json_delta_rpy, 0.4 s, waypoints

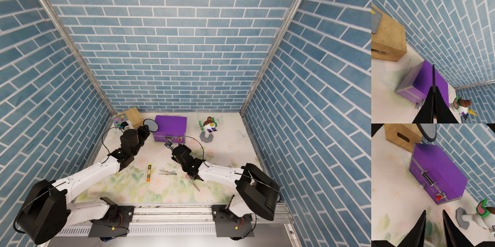R 318 -21 135, 83 30 -47, 53 -68 51, 31. L 400 164 225, 96 -11 -25, 14 -60 79, 4. Camera -54 -58 801, 64 -1 -77, -1 -100 1

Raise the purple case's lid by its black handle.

{"right": {"position": {"x": -0.2, "y": 1.0, "z": -0.6}, "rotation": {"roll": 0.1, "pitch": 0.2, "yaw": 0.2}, "grip": 0.35}, "left": {"position": {"x": -8.7, "y": 35.9, "z": -14.7}, "rotation": {"roll": 33.7, "pitch": 17.5, "yaw": -9.0}, "grip": 0.01}}
